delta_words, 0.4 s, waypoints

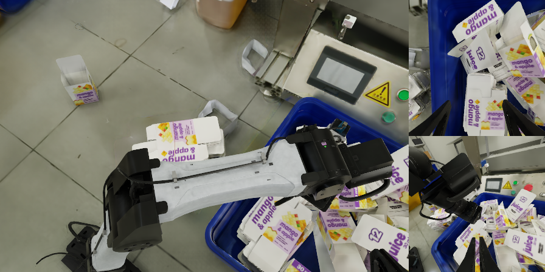R 250 502 66, -9 27 96, 96 27 2, 8. L 191 627 238, 15 92 37, 81 11 -58, 77. Camera 802, 0 89 46, 100 0 0

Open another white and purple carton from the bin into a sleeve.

R right 0 open 1 L left 3 down 55 near 1 tipnear 8 cw 1 tipleft 7 open 1
